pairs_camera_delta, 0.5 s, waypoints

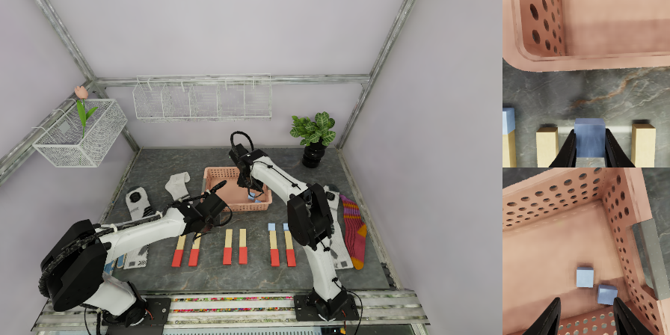R 5 77 835, 6 37 93, 96 23 -15, 52. L -162 224 772, 0 31 95, 100 0 -1, 26. Camera 790, 0 -64 -77

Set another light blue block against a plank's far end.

R: position x=+2 y=+4 z=+4 rotation rx=+0.1 ry=+1.5 rz=-0.5 | L: position x=+1 y=-7 z=-1 rotation rx=+2.6 ry=-0.3 rz=-0.5 grip=-26
